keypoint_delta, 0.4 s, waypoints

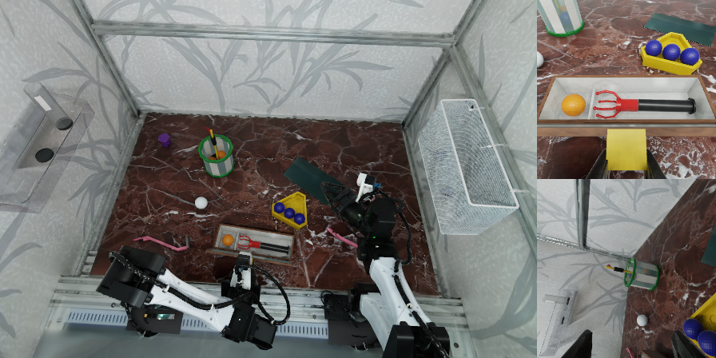R 171 761 418, -62 14 77, 32 94 9, 58. L -59 858 219, 14 48 87, 99 0 -16, 26. Camera 972, 0 86 51, 100 0 0

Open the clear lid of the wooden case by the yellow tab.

R500501500500499500501499501 L500498500518497499482497505
